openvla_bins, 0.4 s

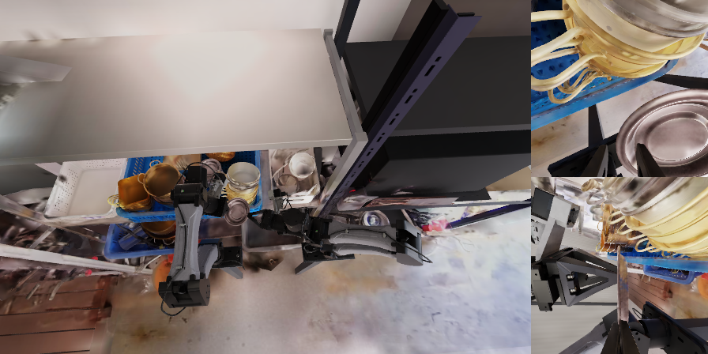R -51 137 823, -91 -18 37, 31 28 91, 2. L -155 118 848, 31 28 91, 93 10 -35, 26. Camera 1003, 0 -46 -89

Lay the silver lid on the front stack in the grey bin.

128 128 129 128 129 128 0 119 123 118 133 125 127 72
